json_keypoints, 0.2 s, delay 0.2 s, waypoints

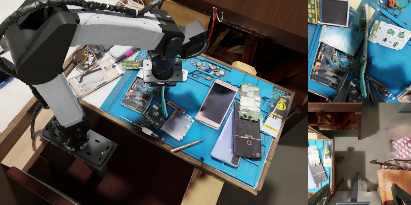R 271 -352 308, 49 0 -87, 0 -100 0, 93. L 241 175 58, 11 9 -99, 51 -86 -2, 29. Camera -122 -2 709, 41 23 -88, 48 -88 0
{"right": {"points": [212.3, -351.5, 412.8, 271.2, -295.2, 308.0, 270.8, -408.4, 308.2]}, "left": {"points": [228.0, 164.2, 176.8, 253.6, 153.4, 57.5, 228.8, 195.6, 58.4]}}

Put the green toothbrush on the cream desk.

{"right": {"points": [212.2, -351.4, 412.8, 271.1, -295.2, 308.1, 270.7, -408.4, 308.2]}, "left": {"points": [229.4, 159.9, 177.3, 258.5, 149.5, 58.7, 232.7, 192.2, 59.1]}}
